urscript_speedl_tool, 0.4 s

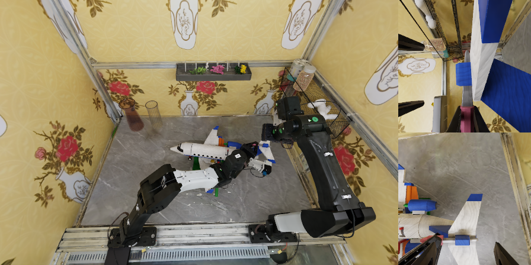R 303 537 428, 6 86 51, 99 1 -15, 65. L 250 600 426, 68 3 73, -7 100 2, 13. Camera 849, 0 77 64, 100 0 0

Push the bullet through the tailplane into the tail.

speedl(in_tool([0.000, 0.000, 0.000, 0.00, 0.00, 0.00]), a=5) # right
rq_move(87) # right
speedl(in_tool([0.002, 0.004, 0.001, 0.00, 0.03, -0.01]), a=5) # left
rq_move(255) # left
